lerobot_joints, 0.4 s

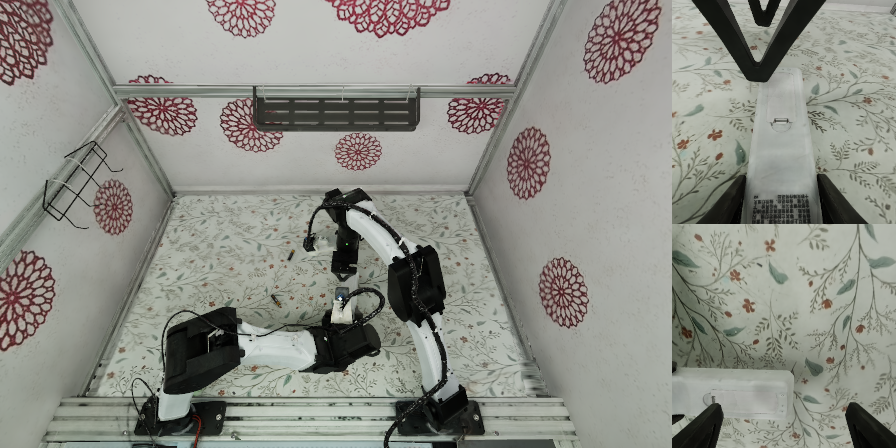R joints 28 128 119 -83 -7 -56, 368 -83 107, -5 8 -100, 99 -9 -6, 90. L joints -74 116 66 -5 -50 -54, 244 -90 67, 84 -16 -51, -12 -99 10, 49. Camera -127 -62 887, 64 0 -77, 0 -100 0
{"right_j1.pos": 28.4, "right_j2.pos": 128.4, "right_j3.pos": 118.7, "right_j4.pos": -83.0, "right_j5.pos": -6.5, "right_j6.pos": -56.1, "right_grip.pos": 97, "left_j1.pos": -74.0, "left_j2.pos": 115.6, "left_j3.pos": 66.4, "left_j4.pos": -5.2, "left_j5.pos": -50.4, "left_j6.pos": -53.9, "left_grip.pos": 53}

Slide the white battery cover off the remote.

{"right_j1.pos": 28.6, "right_j2.pos": 130.6, "right_j3.pos": 118.0, "right_j4.pos": -87.8, "right_j5.pos": -7.0, "right_j6.pos": -56.4, "right_grip.pos": 98, "left_j1.pos": -74.3, "left_j2.pos": 118.0, "left_j3.pos": 68.6, "left_j4.pos": -10.2, "left_j5.pos": -54.9, "left_j6.pos": -53.9, "left_grip.pos": 6}
